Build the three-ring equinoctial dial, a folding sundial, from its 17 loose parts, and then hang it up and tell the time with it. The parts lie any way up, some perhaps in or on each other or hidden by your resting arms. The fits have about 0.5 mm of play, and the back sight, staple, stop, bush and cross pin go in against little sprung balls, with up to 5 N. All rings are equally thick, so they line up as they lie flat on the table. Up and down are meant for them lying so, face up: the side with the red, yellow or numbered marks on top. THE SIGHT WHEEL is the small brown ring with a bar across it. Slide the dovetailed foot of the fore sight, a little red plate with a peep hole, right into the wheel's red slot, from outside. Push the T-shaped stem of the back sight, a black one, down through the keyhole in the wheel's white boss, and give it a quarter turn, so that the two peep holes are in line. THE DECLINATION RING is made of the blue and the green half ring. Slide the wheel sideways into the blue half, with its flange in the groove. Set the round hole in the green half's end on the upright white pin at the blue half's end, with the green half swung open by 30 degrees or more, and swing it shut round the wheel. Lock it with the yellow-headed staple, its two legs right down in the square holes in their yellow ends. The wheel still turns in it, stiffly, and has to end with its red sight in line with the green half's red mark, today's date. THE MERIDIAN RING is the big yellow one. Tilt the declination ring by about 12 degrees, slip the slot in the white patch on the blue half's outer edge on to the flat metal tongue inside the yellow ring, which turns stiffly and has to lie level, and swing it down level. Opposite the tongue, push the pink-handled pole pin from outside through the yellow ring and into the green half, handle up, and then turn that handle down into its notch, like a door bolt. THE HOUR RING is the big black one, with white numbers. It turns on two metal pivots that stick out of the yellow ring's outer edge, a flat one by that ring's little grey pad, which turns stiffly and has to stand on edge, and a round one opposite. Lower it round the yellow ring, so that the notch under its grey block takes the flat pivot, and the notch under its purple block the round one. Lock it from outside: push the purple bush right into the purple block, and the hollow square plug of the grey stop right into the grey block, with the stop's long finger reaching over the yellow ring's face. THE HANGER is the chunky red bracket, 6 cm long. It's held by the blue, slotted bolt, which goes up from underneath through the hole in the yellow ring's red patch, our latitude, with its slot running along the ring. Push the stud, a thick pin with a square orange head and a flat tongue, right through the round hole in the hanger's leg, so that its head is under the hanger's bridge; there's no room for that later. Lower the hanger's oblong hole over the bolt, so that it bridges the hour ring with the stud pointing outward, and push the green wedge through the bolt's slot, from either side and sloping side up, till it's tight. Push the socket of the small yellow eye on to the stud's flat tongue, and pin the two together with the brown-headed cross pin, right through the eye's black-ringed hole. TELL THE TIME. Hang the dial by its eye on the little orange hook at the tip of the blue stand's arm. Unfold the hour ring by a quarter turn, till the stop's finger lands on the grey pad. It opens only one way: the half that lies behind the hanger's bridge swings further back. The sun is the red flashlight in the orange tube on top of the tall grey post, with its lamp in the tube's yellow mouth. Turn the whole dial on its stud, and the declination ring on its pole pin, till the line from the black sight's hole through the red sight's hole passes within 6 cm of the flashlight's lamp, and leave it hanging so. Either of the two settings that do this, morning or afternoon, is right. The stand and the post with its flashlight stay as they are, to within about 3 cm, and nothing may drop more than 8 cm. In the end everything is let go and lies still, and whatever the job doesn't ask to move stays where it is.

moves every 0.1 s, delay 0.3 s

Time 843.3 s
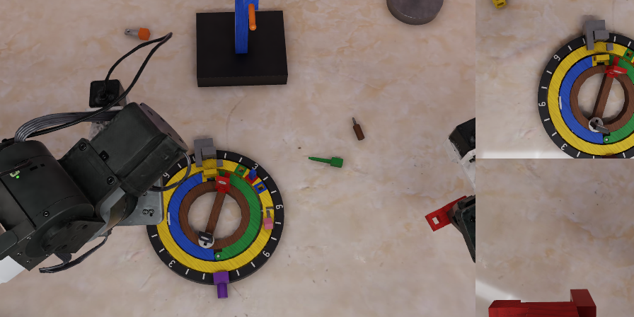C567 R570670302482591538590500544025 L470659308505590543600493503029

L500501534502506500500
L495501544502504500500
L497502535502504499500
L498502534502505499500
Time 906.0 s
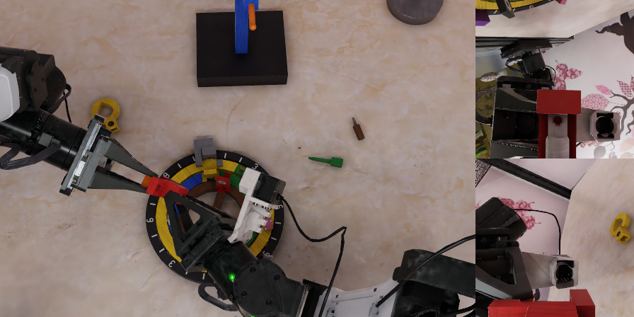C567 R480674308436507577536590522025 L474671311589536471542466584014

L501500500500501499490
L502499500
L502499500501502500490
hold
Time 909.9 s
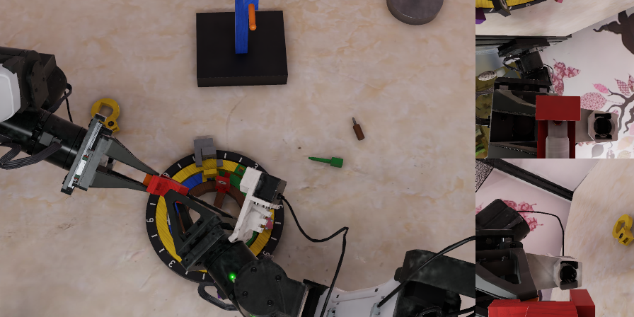C567 R480674308436506577536591522025 L474671312589535471541466585014

L500501499
L500501499500502501490
hold
L500501498500503501490
L500501498500503501490
L500502498500503502490
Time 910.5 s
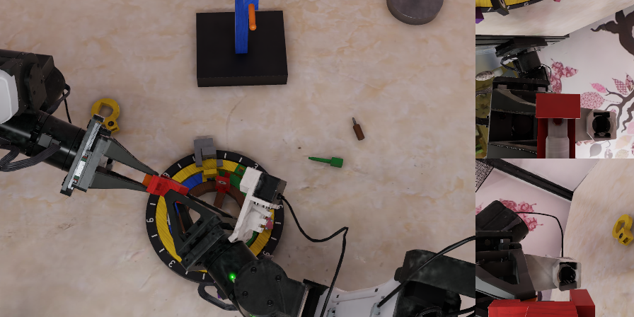C567 R480674308436506577536591522025 L474670312590535472540465585014

L501503499500503501490
L500503499500503501490
L499504500
L499503500501502502490
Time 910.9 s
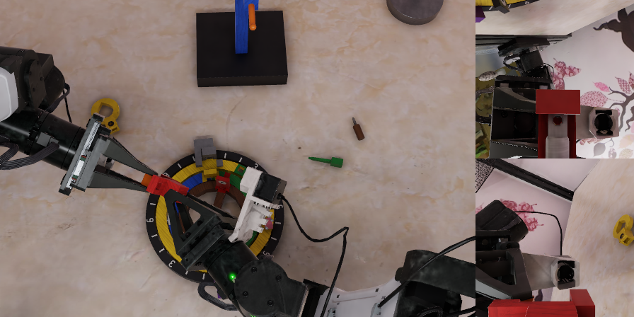C567 R480673308436506577535591522025 L474670311589535471541464584014

L499502500501502502490
L500502501501502502490
L500502501
L500502501
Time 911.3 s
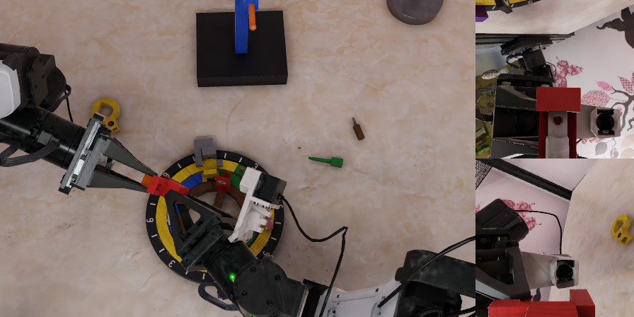C567 R480674308436507577536591522025 L474670311589535470542465584014

L499501501
L499500502500499500490
hold
hold
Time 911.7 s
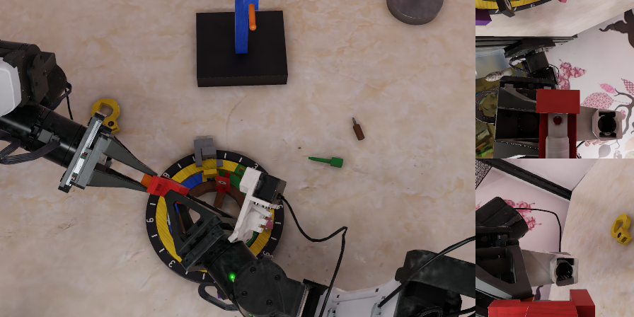C567 R480674308436507577536591522025 L473670312588537469544465583014

L499500502500498499490
L499500502
L500500502499497499490
L501500501499497499490
L501500501500497499490
L501499501500497499490
L500497501
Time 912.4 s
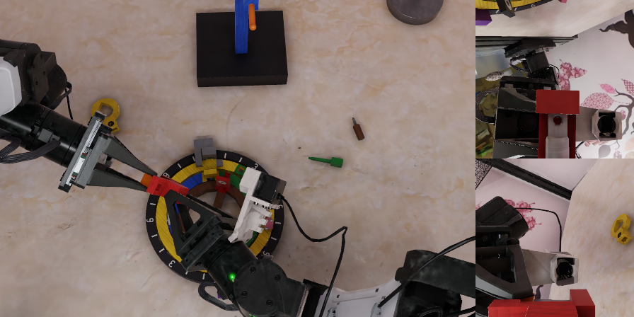C567 R480674308436507577536591522025 L473671312588536469544466583014

L500496501
L500496501501498499490
L500497501
L500498501
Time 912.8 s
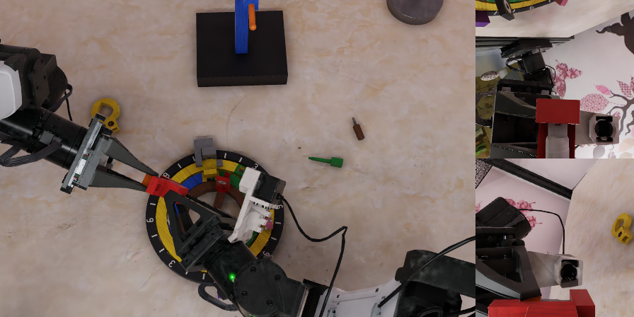C567 R480674308436507577536591522025 L474671312588536470542467585014

L501498500
hold
L501499499
L501499498500501499490
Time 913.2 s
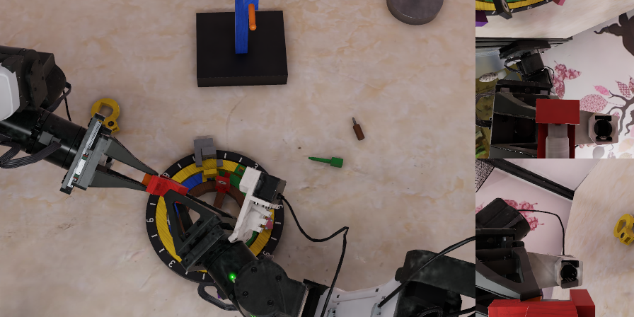C567 R480673308436506577535591522025 L474671312589536471541466584014

L501499498
L501499498
L501499498500502500490
L501499498
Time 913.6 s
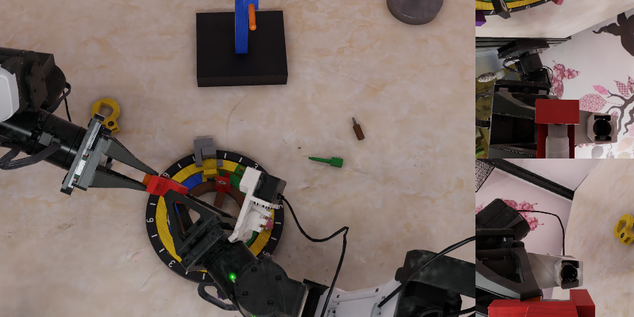C567 R480673308436506577535591522025 L474671312589536472541466585014

L501500499
L501501500
L502502501
L502503501
L501504502
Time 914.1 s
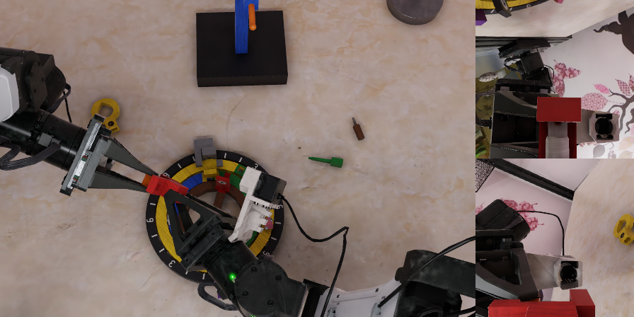C567 R480673308436506577535591522025 L474670311589536471541465584014

L501504502
L501503502
L501503502
L501504501
L501503502
L501503501
L501502501
hold
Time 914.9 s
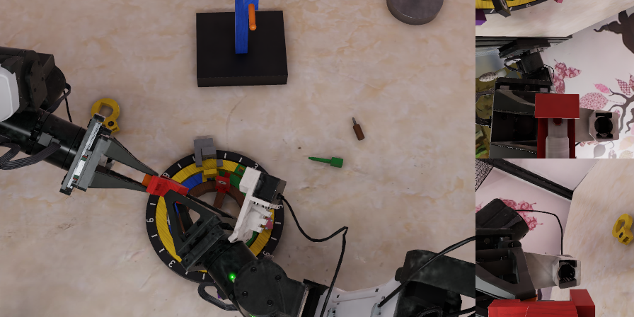C567 R480674308436506577536591522025 L474671312589536471541465584014

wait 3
L500502501
L501503501
L501504501
L501504501
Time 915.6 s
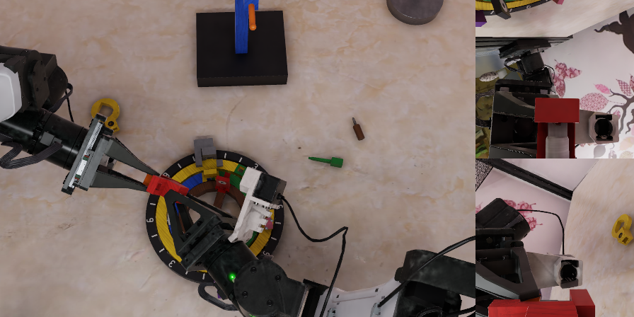C567 R480674308436506577536591522025 L474671312589536471541465584014

L501505501
L501505501
L501505501
L501505501
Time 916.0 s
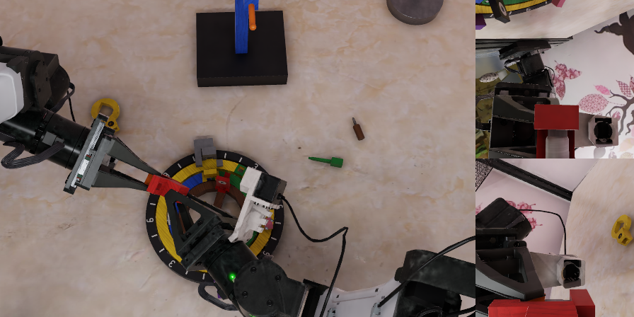C567 R480674308437506577536591522025 L475672312589536471542465584014

L501505501
L501506501
L501506501
L501506500
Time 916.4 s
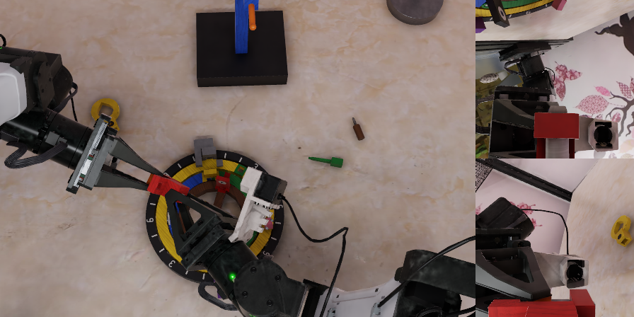C567 R480674309437506577536591522025 L475673313589536471542466584014

L500506500
R499498499 L500505499
R499498499 L499505499
R499498499 L499504499
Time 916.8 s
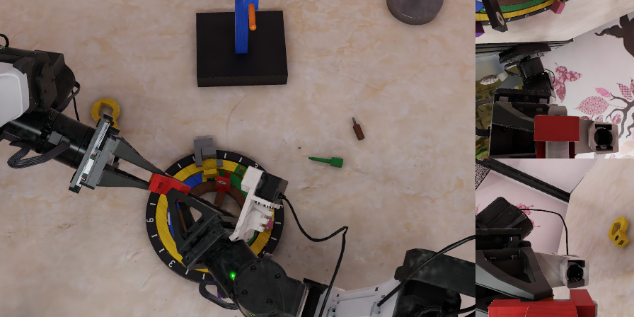C567 R481674309437507578537590522025 L476674313588536471542465584014

R499498499 L499504499
R499498499 L499503499
R499498499 L499502499
R500498500
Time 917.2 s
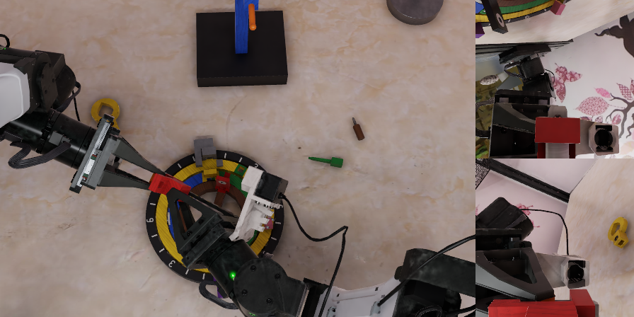C567 R481674309437507578537590522025 L476674313589536471542465584014

R500498500
R500498500
hold
hold
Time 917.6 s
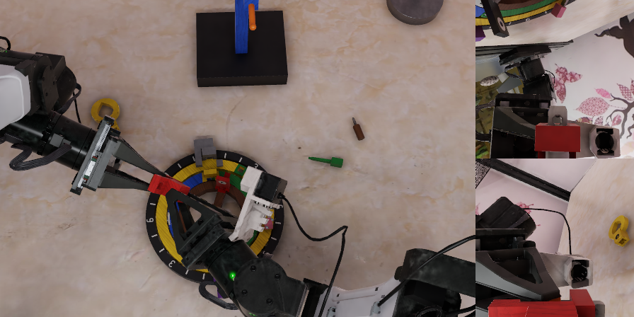C567 R481674309437507577537590522025 L476675313589536471542465584014

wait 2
L501501500500500500490
L502503501501500501490
L503504501
L502504502502499501490
L502504502503499502490
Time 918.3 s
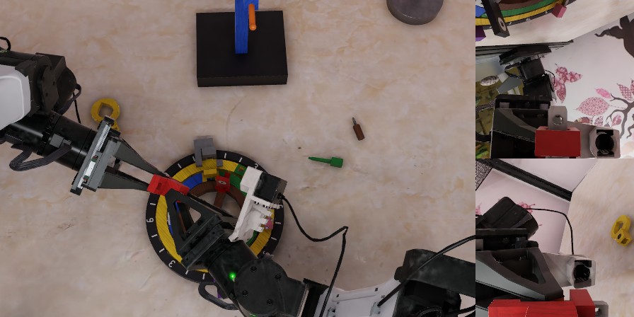C567 R480674309437506577536591522025 L476675313589536471542465584014

L502504502503500502490
R500498500 L501504502504501503490
R500496500 L500504502504501503490
R500496500 L500504501504501503490
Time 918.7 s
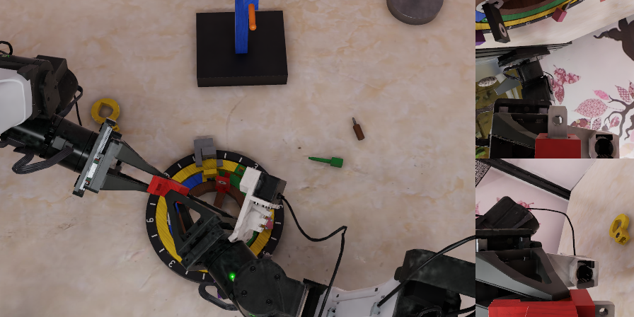C567 R480674309437507577537590522025 L476676313589536472541466585014

R499496500 L500504501504501503490
R499496500 L499500501503500502490
R499496500 L498496502503500501490
R499496500 L498496501503500501490
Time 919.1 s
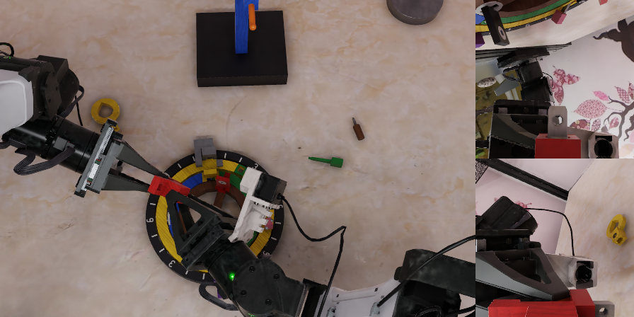C567 R481675309437508577538590521025 L476677313589536472541466585014

R500496500 L499496501503500501490
R500496500 L499496500503500502490
R500496500 L499497500503500502490
R500497500 L499497501503500502490
R500497500 L499497501503500502490
